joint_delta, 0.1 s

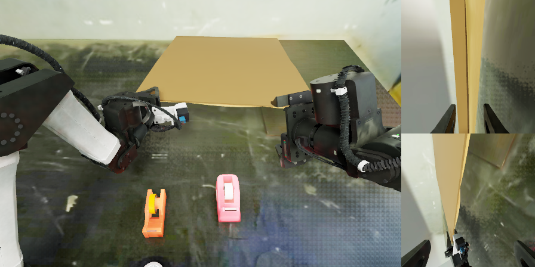R joints 30 65 37 -6 10 97, 320 -160 158, 79 25 -56, -53 -17 -83, 94. L joints -24 120 47 69 -14 88, 490 139 106, 98 -17 -8, -8 1 -100, 32. Camera -42 -2 515, 68 2 -73, 2 -100 -1

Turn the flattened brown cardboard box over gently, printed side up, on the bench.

L495501504470501499499
